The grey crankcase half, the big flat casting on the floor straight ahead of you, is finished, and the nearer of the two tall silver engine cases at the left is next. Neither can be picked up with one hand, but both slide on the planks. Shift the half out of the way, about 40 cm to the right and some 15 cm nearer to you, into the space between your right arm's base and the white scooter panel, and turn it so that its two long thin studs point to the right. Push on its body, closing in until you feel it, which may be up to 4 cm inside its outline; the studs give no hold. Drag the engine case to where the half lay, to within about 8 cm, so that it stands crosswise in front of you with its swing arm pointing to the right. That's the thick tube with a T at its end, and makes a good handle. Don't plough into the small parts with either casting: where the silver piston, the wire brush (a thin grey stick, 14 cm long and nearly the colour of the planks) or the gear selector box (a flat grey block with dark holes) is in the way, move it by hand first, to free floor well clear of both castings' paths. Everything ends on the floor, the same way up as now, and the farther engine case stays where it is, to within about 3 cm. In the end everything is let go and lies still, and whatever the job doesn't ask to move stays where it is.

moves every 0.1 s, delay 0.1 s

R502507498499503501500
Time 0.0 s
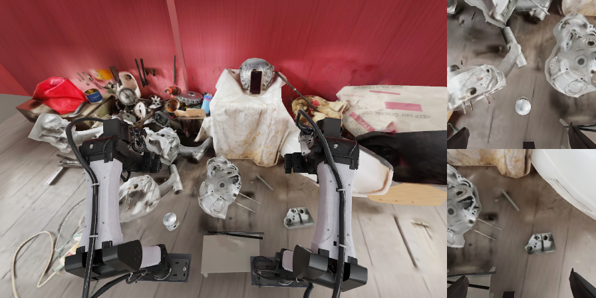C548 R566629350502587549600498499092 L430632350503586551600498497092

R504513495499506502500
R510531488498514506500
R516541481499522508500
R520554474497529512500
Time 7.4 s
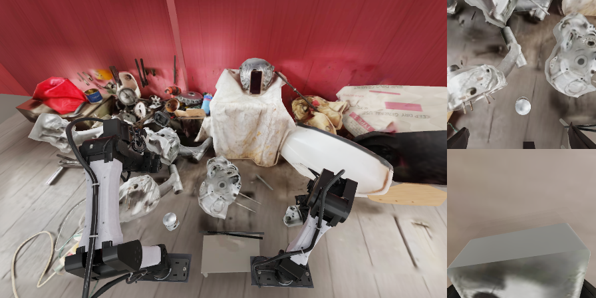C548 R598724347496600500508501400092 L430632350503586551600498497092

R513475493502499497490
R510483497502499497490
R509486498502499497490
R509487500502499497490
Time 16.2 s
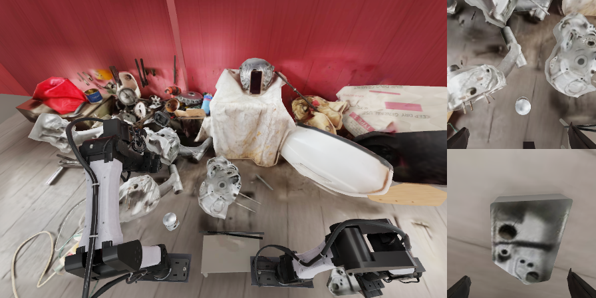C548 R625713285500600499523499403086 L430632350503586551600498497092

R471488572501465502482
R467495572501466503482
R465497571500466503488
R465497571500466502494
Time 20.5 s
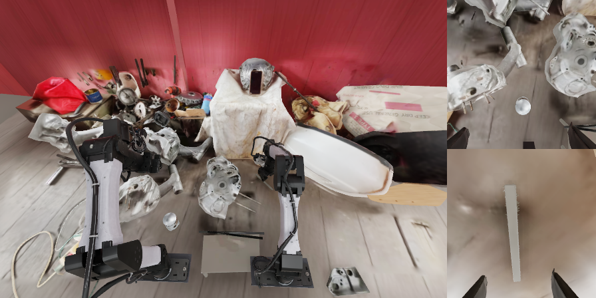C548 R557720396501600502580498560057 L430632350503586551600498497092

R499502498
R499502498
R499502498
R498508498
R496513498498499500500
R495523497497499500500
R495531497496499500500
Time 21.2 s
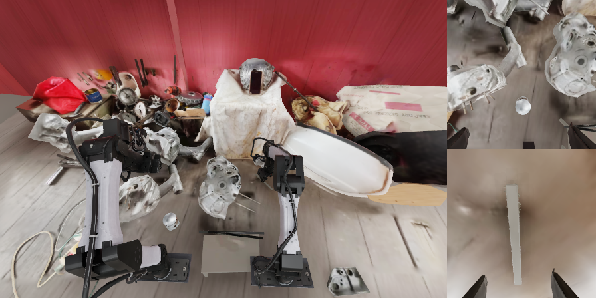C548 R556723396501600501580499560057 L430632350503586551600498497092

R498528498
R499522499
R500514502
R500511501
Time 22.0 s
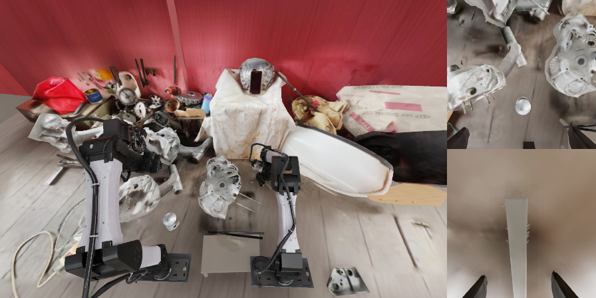C548 R556733396501600500579499561057 L430632350503586551600498497092

R500511496497501501494
R500511495497501501494
R499511495497501501489
R499511495497501501489
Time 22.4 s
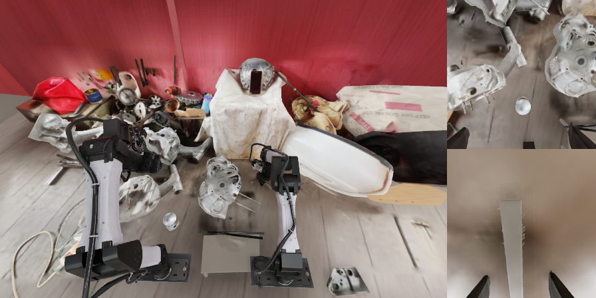C548 R556733397502600500579498561050 L430632350503586551600498497092

R498511495497501502489
R498510495497501502489
R498510494497501502489
R497511494497501502489
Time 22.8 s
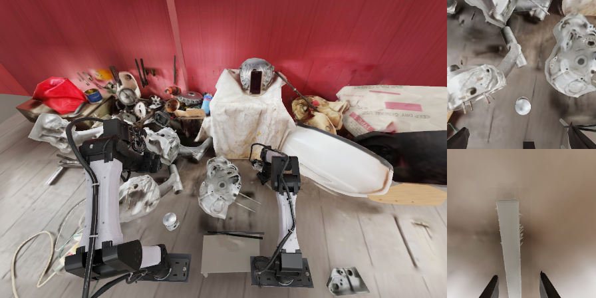C548 R556733397503600501579498561033 L430632350503586551600498497092

R497511494497501502489
R497511494497501503489
R496511493497500503489
R496511493496500503490
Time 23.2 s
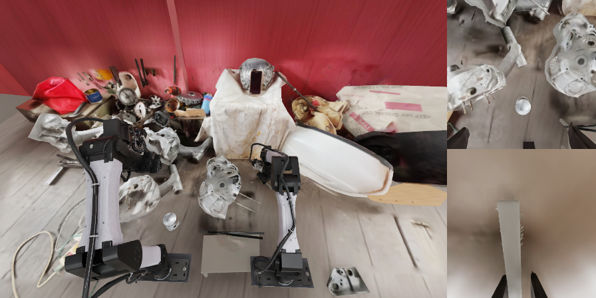C548 R557733397503600501579497561017 L430632350503586551600498497092

R496511492496501503492
R496511493497501503494
R496511493497501503494
R496511492496501503495
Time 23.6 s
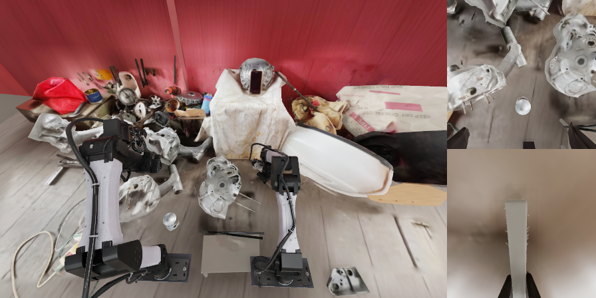C548 R557733397504600501579496561011 L430632350503586551600498497092

R495511492496501503504
R497504490496501503500
R499498489495500503500
R503484485494500503500
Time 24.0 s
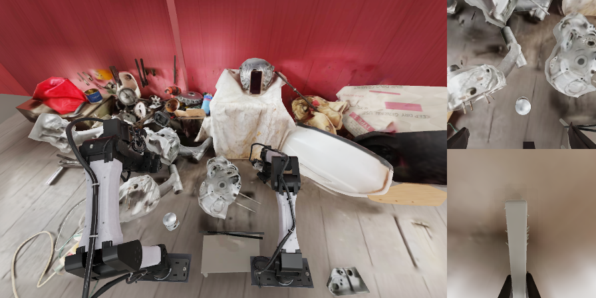C548 R557733397503600501579497561011 L430632350503586551600498497092

R507470482494501503500
R509465489497501502500
R510462498
R509467506505501502500
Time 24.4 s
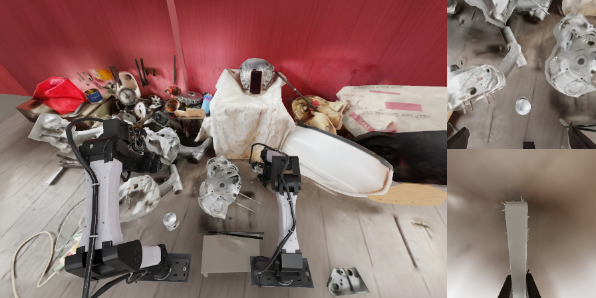C548 R556730390502599490579505561011 L430632350503586551600498497092

R508473508505501502500
R506478506504501502500
R505480506504501501500
R505480507504502501500
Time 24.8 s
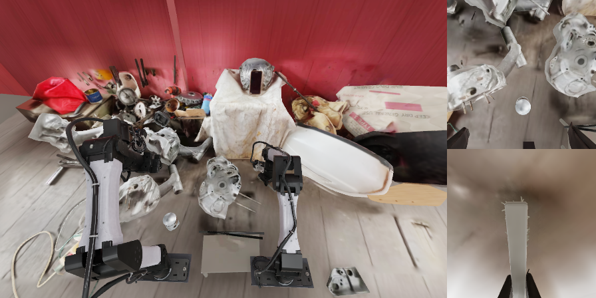C548 R557728390501600490579505562011 L430632350503586551600498497092

R506480506504502501500
R506480506504502501500
R506480507504502501500
R506480507504502501500
R505480507505502501500
R505480507505502501500
R506480507504502501500
R506479507505502501500
R506479508505502501500
R506479508505502501500
R506479508505502501500
R505479508505502501500
R506479508505502501500
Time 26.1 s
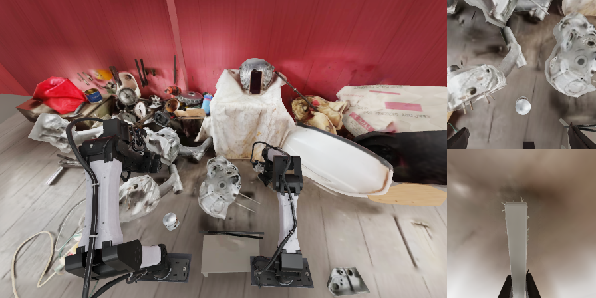C548 R557727390501600490579505562011 L430632350503586551600498497092

R505482507504501501500
R504486505503501501500
R503487505503501501500
R503487505503501501500
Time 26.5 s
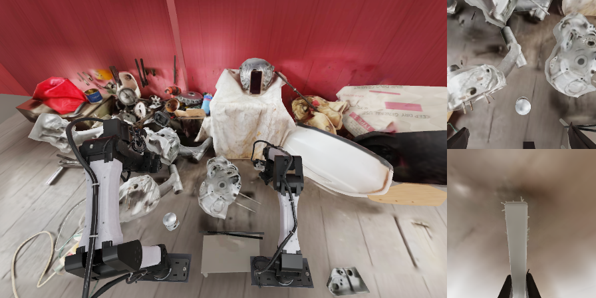C548 R558726391501600492579504561011 L430632350503586551600498497092

R503487505503501501500
R503487504
R503487504503501501500
R503489504
R503491503
R502493502
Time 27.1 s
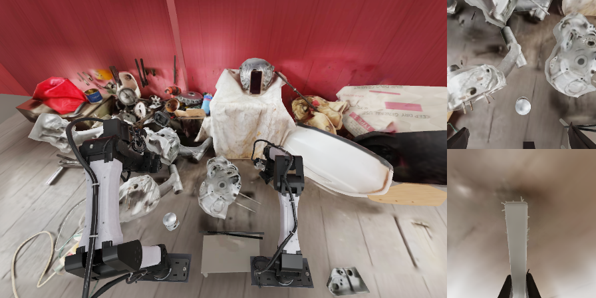C548 R558724391501600493579504561011 L430632350503586551600498497092

R502493502
R507492497501503500500
R512492491501506500500
R525491476502513500500
R535490465503519500500
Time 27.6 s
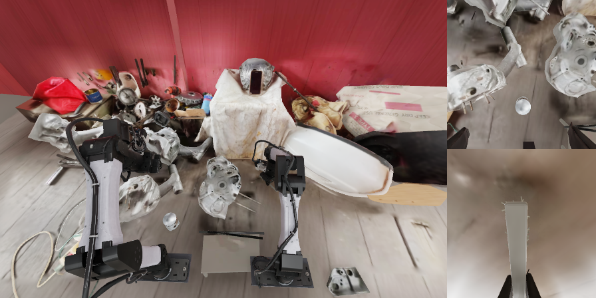C548 R560725388500600492580505559011 L430632350503586551600498497092

R546489452502525499500
R551489446502528499500
R553491442501529499500
R553492442501528499500
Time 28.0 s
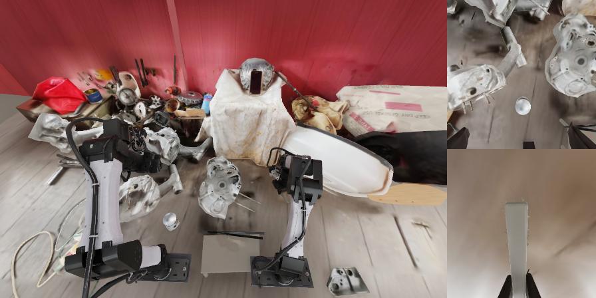C548 R575722372499600493592503538011 L430632350503586551600498497092

R553493443501528499500
R553494443501527499500
R554495443501528499500
R555496443502528498500
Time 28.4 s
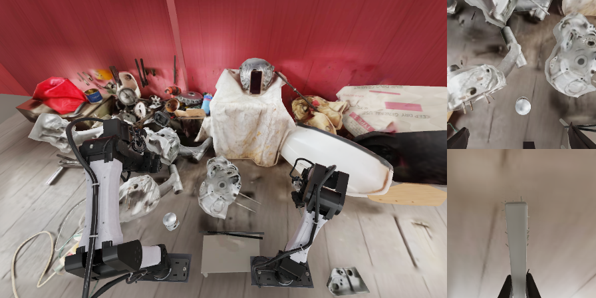C548 R593721352498600494600503507011 L430632350503586551600498497092

R556497444502528498500
R556497444501528498500
R557498446501529498500
R558498447501530498500
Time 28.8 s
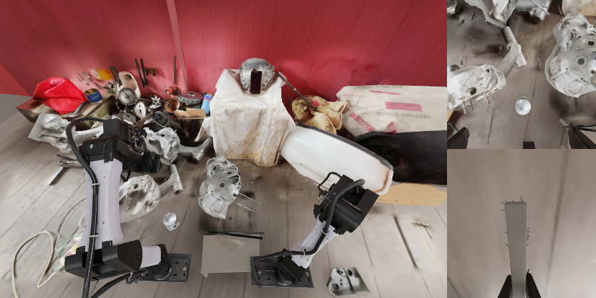C548 R611720335497600496597502478011 L430632350503586551600498497092

R561499449501531498500
R566500452501532498500
R564506451500531500500
R562509450500530501500
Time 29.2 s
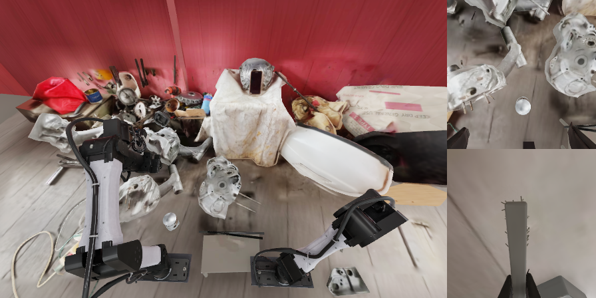C548 R635719315499600499582500442011 L430632350503586551600498497092

R561509452500529500500
R561508453500528500500
R549517463500523500500
R537527472500519500500
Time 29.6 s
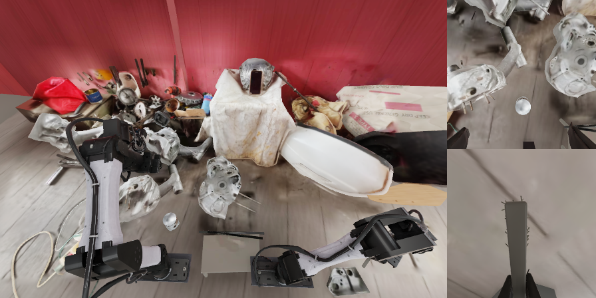C548 R654720301499600499563500422011 L430632350503586551600498497092

R517533485500512502500
R508533494500507502500
R505527498500504501500
R505521499500503500500
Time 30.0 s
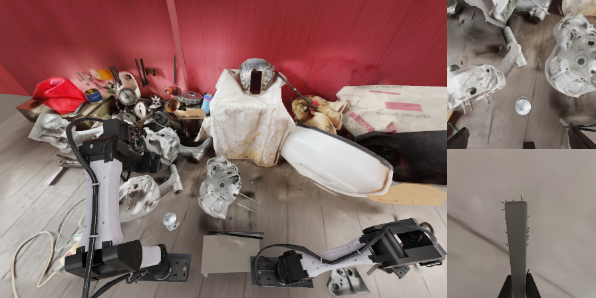C548 R662729294498600499551500414011 L430632350503586551600498497092

R504515499
R503511499
R502510499500503501540
R502510499500503501540
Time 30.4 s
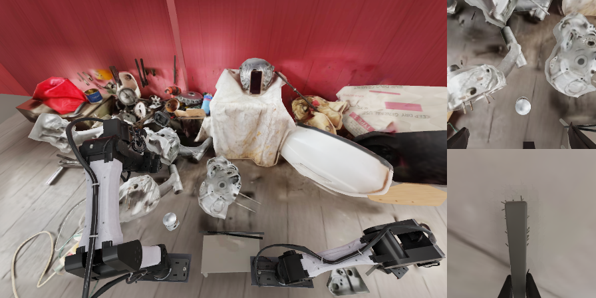C548 R662731294499600499551500414019 L430632350503586551600498497092

R502510499500502501529
R502510499500502501507
R502509499
R502509499
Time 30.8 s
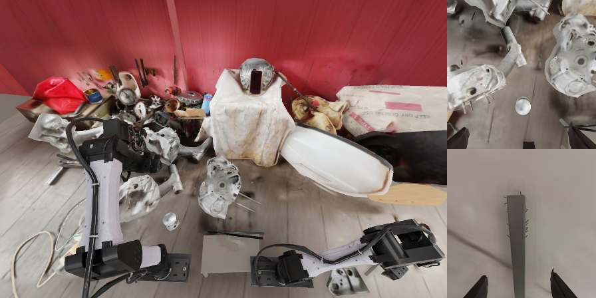C548 R662731294499600499551500414056 L430632350503586551600498497092

R502509499
R502509499
R502507499
R502502499
R503496499
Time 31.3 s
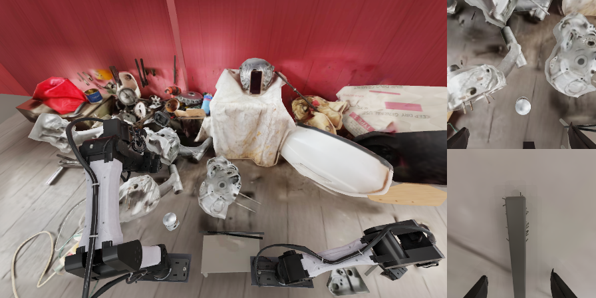C548 R662732294498600499550500413056 L430632350503586551600498497092

R504493499
R503495499
R502495499
R502496499
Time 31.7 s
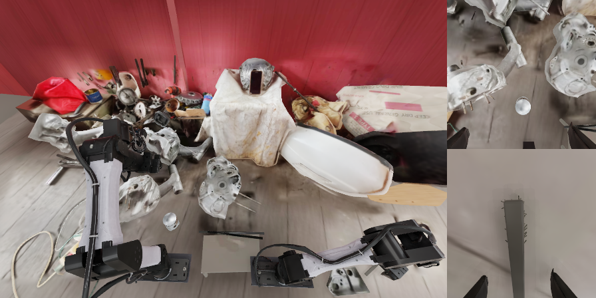C548 R663732294498600499550500413056 L430632350503586551600498497092

R502496499
R502496499
R502496499
R502496499
R502496499
R502496499
R502496499
R502497499
R502497500
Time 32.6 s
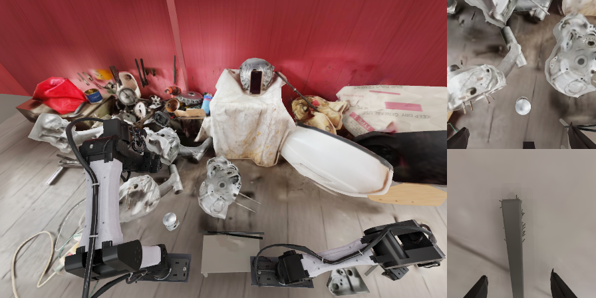C548 R663731294498600499549500413056 L430632350503586551600498497092

R502497500
R501497500
R501498500
R501498500
R501498500
R501498500
R501498500
R501498500
R501498501
R501498500
R501498500
R501498500
R501498500
R501490501501499498500 L502505503500503500500
R501483501501498498500 L505510507501506500500
R499461502503495496500 L512525515502514499500
R497442504505492493500 L519536521503522498500
R484432514507489491536 L528548526504532498500
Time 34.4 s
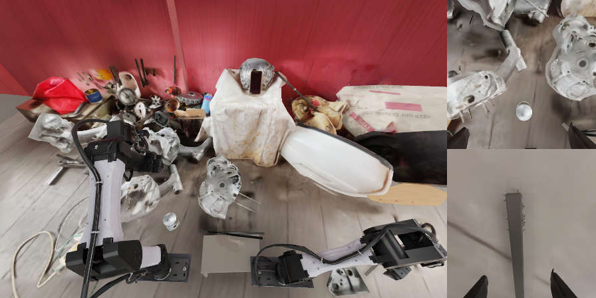C548 R663728294498600500549501413056 L429635353504585552600498495092

R467432524508486491536 L534554530505538498500
R449444535508485493518 L537560531505542498500
R441453544508484494500 L539564532504544497500
R437458550508484495500 L539564531504545497500
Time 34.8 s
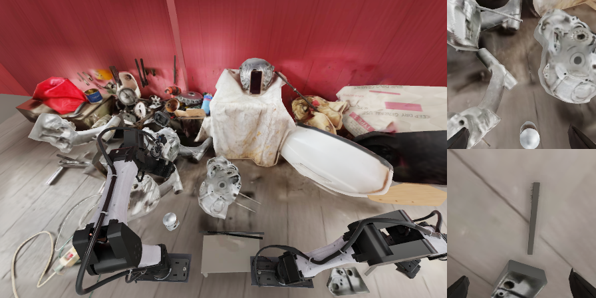C548 R654701299511599508558501419091 L436655367524581553592499461092

R438459548509485494500 L540562531505545497500
R438459546508486494500 L540561531506545496500
R437459545508487495500 L540561531507545496500
R437460544508488495500 L539560532508545496500
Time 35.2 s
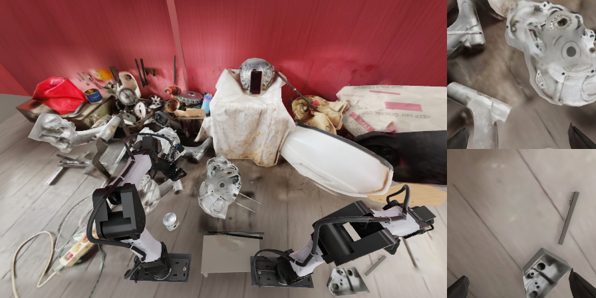C548 R635684314518596519571501430091 L445678379545580540568498427092

R437462543508489496500 L538554536511545495500
R438463541507490496500 L534548537514544495500
R440465540507490496500 L531547534514542494500
R448471534506493497500 L527544528513539494500
